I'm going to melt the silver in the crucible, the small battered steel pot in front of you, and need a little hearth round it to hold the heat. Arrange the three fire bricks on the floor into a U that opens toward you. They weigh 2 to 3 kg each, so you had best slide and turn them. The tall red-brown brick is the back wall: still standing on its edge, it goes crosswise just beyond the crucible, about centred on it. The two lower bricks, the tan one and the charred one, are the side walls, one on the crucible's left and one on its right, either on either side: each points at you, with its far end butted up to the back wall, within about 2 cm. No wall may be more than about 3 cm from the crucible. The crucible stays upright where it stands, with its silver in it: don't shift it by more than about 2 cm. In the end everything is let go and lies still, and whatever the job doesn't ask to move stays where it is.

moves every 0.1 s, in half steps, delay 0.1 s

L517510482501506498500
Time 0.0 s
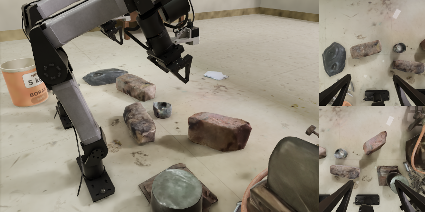C529 R514563411542588524551499414092 L454566523542588521549498413092

L533520463499512497500
L549528447500518496500
L556522442503518490500
L558516443505518487500
L543504462505510487500
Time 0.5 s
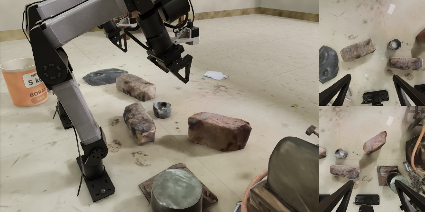C529 R514563411542588524551499414092 L461573513542590513537496407092

L547504464505508487500
L551508459505510487500
L559516445504514488500
L546510461502510488500
L549508463502510488500
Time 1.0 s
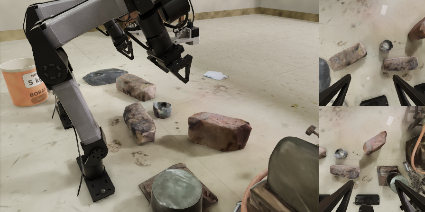C529 R514563411542588524551499414092 L472578501547588508524496403092

L554514459501510489500
L562520447501514489500
L552520458500512491500
L555524461499510493500
L559522457500512491500
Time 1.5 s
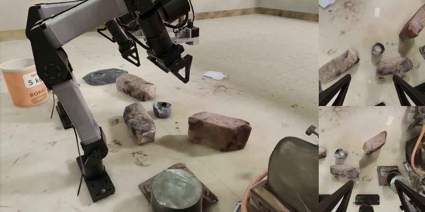C529 R514563411542588524551499414092 L480581493551586504514496401092

L569526444500516491500
L555522457500512491500
L556522460500512491500
L558522456500512491500
L567528443500518491500
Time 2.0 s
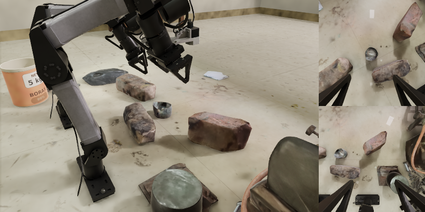C529 R514563411542588524551499414092 L490586483554584497502496400092

L554524454499514493500
L556522455500514491500
L558520452499516488500
L567528438501520489500
L556522451500516491500
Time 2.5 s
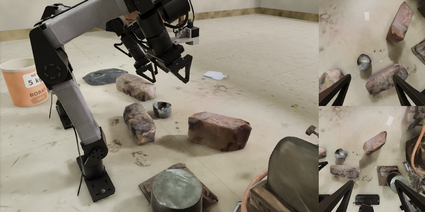C529 R514563411542588524551499414092 L500593472555583492491496400092

L556520451500518491500
L561514449500520487500
L573514437499526486500
L564506444499522486500
L565500442497524485500
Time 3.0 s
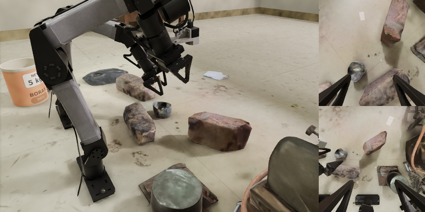C529 R514563411542588524551499414092 L509602463553584487481497402092

L567500438496526482500
L574506431496530482500
L563506438497526485500
L554504443496524486500
L550498450494522486500
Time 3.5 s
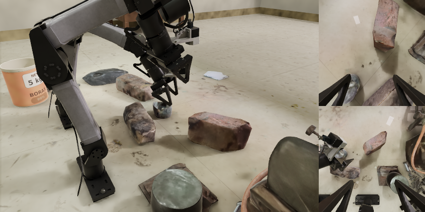C529 R514563411542588524551499414092 L518608455554582481469499405092

L549494451494522486500
L544496456495520488500
L538496459495518488500
L532494462494516490500
L530492466494514490500
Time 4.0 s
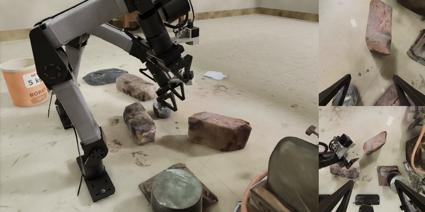C529 R514563411542588524551499414092 L523610450554581477462499408092

L530492466496514491500
L529492468496514491500
L527494467496514491500
L523492469495512493500
L520490475495510493500
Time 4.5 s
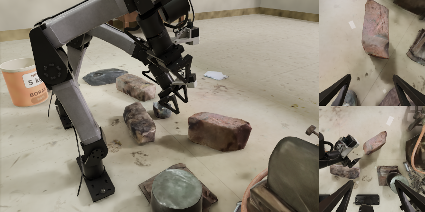C529 R514563411542588524551499414092 L525612448554580475458500409092

L519486476495508493500
L516486479495508493500
L518486480495508493500
L516488479495508493500
L514490483497506494500
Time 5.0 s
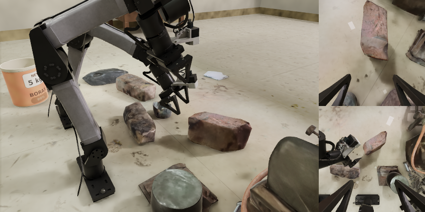C529 R514563411542588524551499414092 L527611446555579473456499410092

L508494489497504496500
L504496493
L503500499
hold
hold
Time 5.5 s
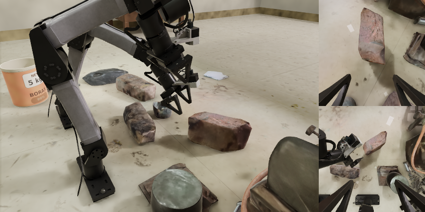C529 R514563411542588524551499414092 L528610444556578471454499411092

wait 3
L496530500501500503500
L490560497502500505500
L489562499502500505500
L490574497502500508500
L498570495502500505500
L516552491
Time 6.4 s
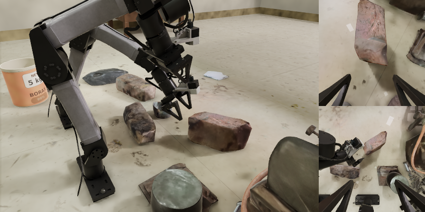C529 R514563411542588524551499414092 L529617444555578470454499411092

L525538486501498498500
L532528483
L540514481502498496500
L546504482
L545506483
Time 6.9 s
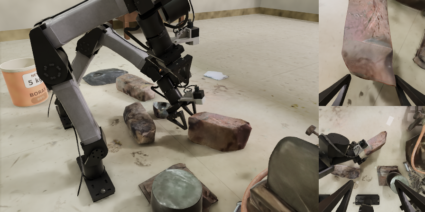C529 R514563411542588524551499414092 L536624439555577469452499412092

L542510486503494504500
L539514487503494506500
L533518490504492509500
L526522494507492513500
L509526500506492514491
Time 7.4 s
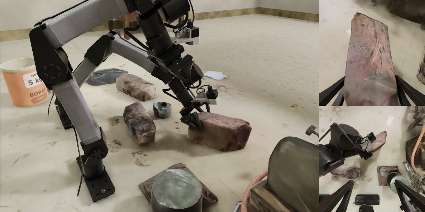C529 R514563411542588524551499414092 L548622434559574468451501413092

L494528506505492516491
L482528513505492516488
L484528512506492514492
L485530510506494514482
L485530510506494514482
